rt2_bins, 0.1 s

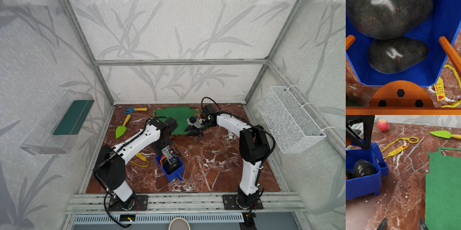R 347 -23 148, -16 89 -43, 98 18 0, 32. L 232 125 136, 3 3 -100, -61 80 0, 15. Camera -133 63 882, 65 0 -76, -1 -100 -1

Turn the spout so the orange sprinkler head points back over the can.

0 128 128 128 128 128 128 165 129 129 125 128 129 128 255
